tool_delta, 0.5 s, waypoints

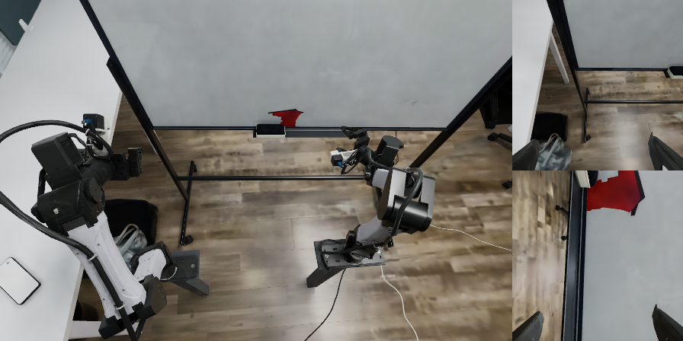R 309 828 591, -54 26 80, -3 -96 29, 91. L -334 566 367, 0 57 82, 100 0 0, 91. Camera 896, 0 87 49, 100 0 0

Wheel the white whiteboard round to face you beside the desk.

R520493499501508502501 L500500500500499500501
